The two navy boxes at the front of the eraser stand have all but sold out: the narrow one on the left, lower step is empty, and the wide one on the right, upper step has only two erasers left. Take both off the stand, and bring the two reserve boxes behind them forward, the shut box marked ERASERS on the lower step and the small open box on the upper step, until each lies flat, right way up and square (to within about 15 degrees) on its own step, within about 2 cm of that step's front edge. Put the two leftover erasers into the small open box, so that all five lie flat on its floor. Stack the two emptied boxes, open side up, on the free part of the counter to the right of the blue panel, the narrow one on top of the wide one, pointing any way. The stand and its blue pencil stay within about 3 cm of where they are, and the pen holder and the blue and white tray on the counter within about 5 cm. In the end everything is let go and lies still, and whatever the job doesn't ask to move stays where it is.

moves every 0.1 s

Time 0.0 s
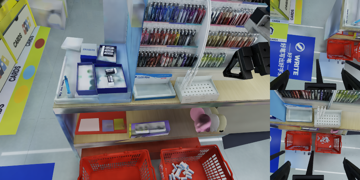C549 R575562324490587548598499522092 L401565287492590544598499521092

R483507500
R466515500
R446522499
R439523497502504501500
R437524497503507501482
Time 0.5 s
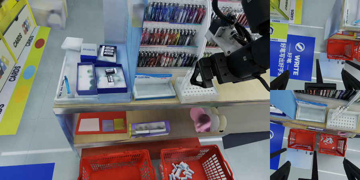C549 R554572325487588545595499530088 L401565287492590544598499521092

R438525498503509501482
R439527501502510501485
R438531503501510501493
R437533504501510500489
R436532503502509500492
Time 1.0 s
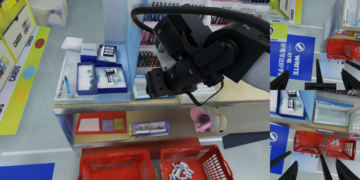C549 R525586324487588546596499529063 L401565287492590544598499521092

R435530506502508501489
R434526509503508502492
R431518521505507504484
R429512530507506506488
R437507546508505507479
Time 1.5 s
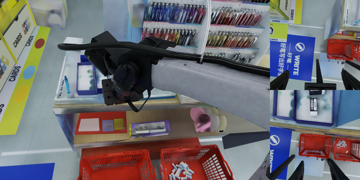C549 R497601330490588546597498525039 L401565287492590544598499521092

R444504556508504508484
R453502557507503507484
R461502552507502506491
R472504544505502504500
R477506536504501503500
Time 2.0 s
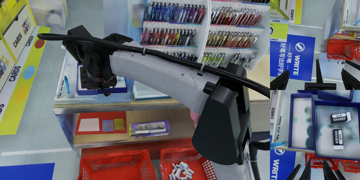C549 R479608348485585551597503523020 L401565287492590544598499521092

R486501523503500502500
R494497513
R497492508
R497489508503500502500
R497490508503500502500
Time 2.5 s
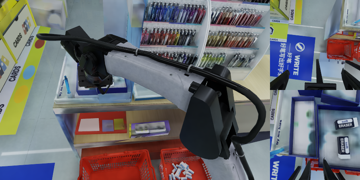C549 R477610350485585551597503523020 L401565287492590544598499521092

R498491508
R499493507
R500496505
R499498503
R499500501
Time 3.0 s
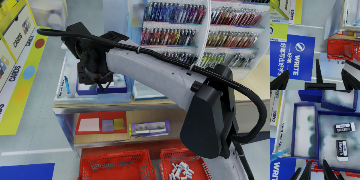C549 R477607352484584553597504523020 L401565287492590544598499521092

hold
hold
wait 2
R501511501499501498500
R502520502497501496500
R502528503496501495500
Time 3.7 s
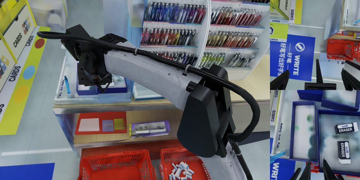C549 R476611353486584552597503523020 L401565287492590544598499521092

R503529503496501495500
R504523501496501496500
R504518501497501497500
R503511500
R504511499498501498500
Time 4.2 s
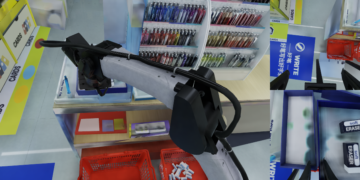C549 R477617353489586550598500522020 L401565287492590544598499521092

R504511499498501498500
R504511499498501498500
R504511499498501498494
R504511499498501498494
R503507499498500499491
R502503498498500500494
R501501497498500500490
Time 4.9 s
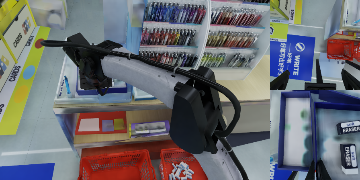C549 R478617354490586551598499521005 L401565287492590544598499521092

R500499496498499501493
R499489496500499503500
R499479496501499504500
R499471496502499505500
R499463496503499507498
R499463496503499507498
R499464496503499506498
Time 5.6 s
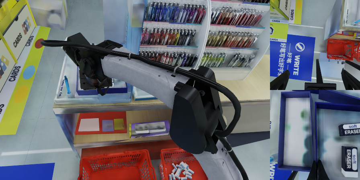C549 R477617354490586551598499521003 L401565287492590544598499521092

R499464496503499506498
R499464496503499506498
R499464497503499506498
R499464497503499506498
R499465498504500506498
R499471499504500505498
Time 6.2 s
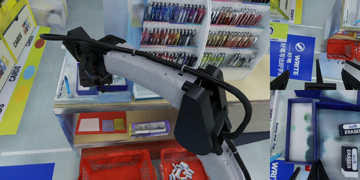C549 R477610353486584552598503522003 L401565287492590544598499521092

R500483499502500503498
R500497499
R500506499
R500507499
R500507499
R500507499
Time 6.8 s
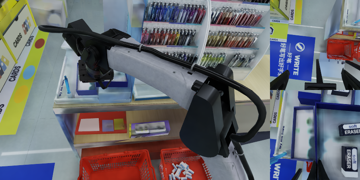C549 R477606353484583553597505522003 L401565287492590544598499521092

R500507500
R500506500
R499505500
R499504500
R499504500
R497497486499501498498
R495491472497501496498
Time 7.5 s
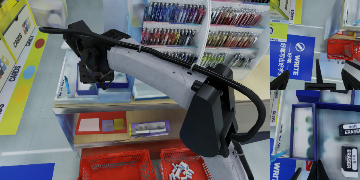C549 R479608351487585551598503521003 L401565287492590544598499521092

R497483452497503495498
R491470439501503498498
R494466430503505501498
R502463427505506504498
R522468435506508505498
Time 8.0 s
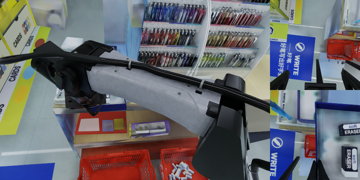C549 R477605323493589546598496521003 L401565287492590544598499521092

R538476442505509504498
R557483465505509503498
R568485485505508504498
R575488501505506503498
R578489510505505502498
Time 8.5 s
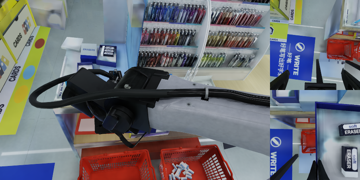C549 R502602309495587548599499512003 L401565287492590544598499521092

R579492513504503500498 L511505515503501500500
R578495511 L522510531505503501500
R575497511 L534517546508504500500
R573499512501497499498 L539521553508503500500
R572501513500494498498 L540525556508501500480
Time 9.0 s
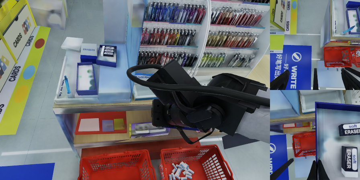C549 R536602315497586551600501504003 L414569305496583556599498511087

R570503513500492498498 L540527557507500500480
R568504515500489497498 L539527556508500501483
R565504516500487498498 L538526557508500501492
R563505517499486498498 L538526556508500502489
R561505516499484498498 L538527557508501502492
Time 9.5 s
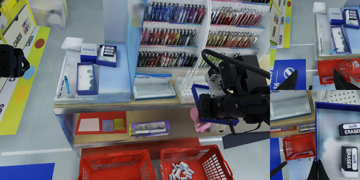C549 R569603323499586551600501500003 L433578332499573569600497504060

R559505517500483499498 L538528557508501502489
R558507520500483499498 L538527558508502502492
R557506523500483500498 L539524560510502503488
R558498528503484500498 L540516563512503502491
R561491533507484500498 L539513564512502502488
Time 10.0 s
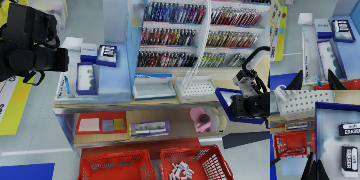C549 R599610329496589545600502505003 L451592358503564577600498498041

R562491535507485499498 L538514564510501501492
R559498541507486499498 L536517565508500501488
R555504546507487499498 L535519565507499500491
R534515556508487499498 L530517559506498500491
R517521564509488498498 L526516551505498500495
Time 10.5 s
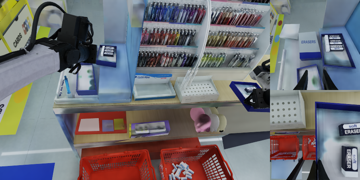C549 R623616345493587548599501514003 L467603384504558581600498496024

R501522560508490499498 L520513539504498500500
R492521555506492500498 L516511531503498500500
R490515546505494501498 L510505518503499500500
R492511540504497501498 L506499510503499500500
R495503528503498501498 L503494504
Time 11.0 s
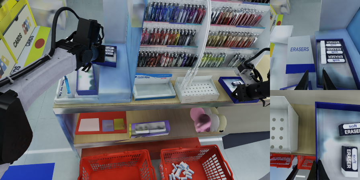C549 R623627361490586551598499521003 L471609393504557582600498497023

R497497519503499501498 L503492504503499500500
R499493513503499500498 L502496503
R499493512503499500498 L503496502
R499493512503499500498 L503498501
R499493512503499500498 L502501501
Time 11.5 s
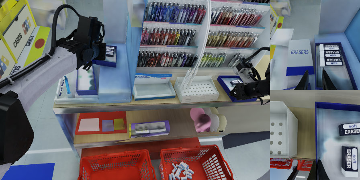C549 R623627364490585552598499521003 L472607394503555583600498497023

R498495509 L500502501
R497498505 L499502500
R498500502
R498500501
hold
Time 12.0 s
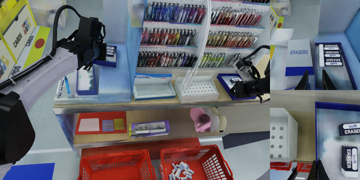C549 R623626365490585552598499521003 L472607394503555583600498497023

hold
hold
hold
hold
R499508502499499501498 L499509500498500500500
R498516504497499501498 L499518499497500500500
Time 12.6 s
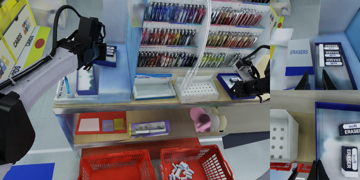C549 R622627366489584552598499522003 L472607394503555583600499497023

R497520503496499502498 L500525499496500501500
R497520500496499502498 L500532499495500501500
R498515498497500501498 L500534500495500501500
R500512498497500501498 L500532499495500501500
R500508498 L499523499496500501500
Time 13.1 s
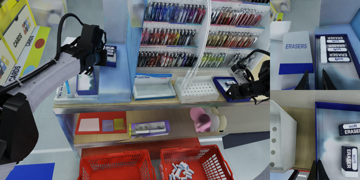C549 R622633367487586549597502523003 L472615393502559581600499498023

R500507497 L500514500
R499506496498500501514 L500512500
R499506496498500501507 L500512500
R499506496498500501509 L500512499498500500492
R499506496 L500512499498500501492
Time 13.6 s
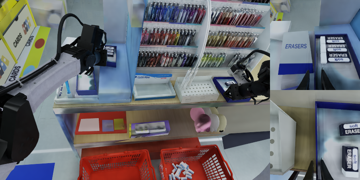C549 R621634367486586549597503523012 L472615394502559581600499498017

R500491499501500499500 L500508499499500500489
R502478501504500497500 L499503500500500500493
R502469502506500496500 L499501499500500500489
R503461503508500495500 L500499499500500500493
R504462503507509496500 L500492499501501500500
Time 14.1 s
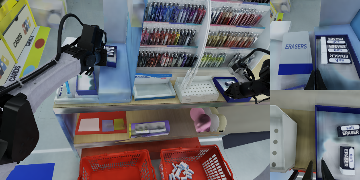C549 R622630367487585551597501522013 L472615394502559581600499498002

R505468502505517498500 L500484499502501499500
R506478500501528500500 L500478499503501499500
R507488496498536502500 L500472499504501499498
R509491494497542503518 L501472499504501499498
R512490494497545503518 L501472499504501499498
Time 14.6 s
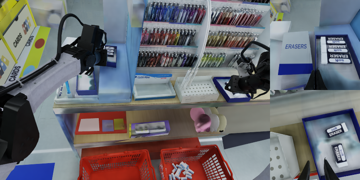C549 R622627370503585552599503490027 L472615394502559581600499498002

R515487494498547502515 L500472499504501499498
R516485494498547502507 L500472499504501499498
R518482497500548501510 L500472499504501499498
R520481502501548499507 L501473499504501499498
R519487501500548500510 L501474500504501499498
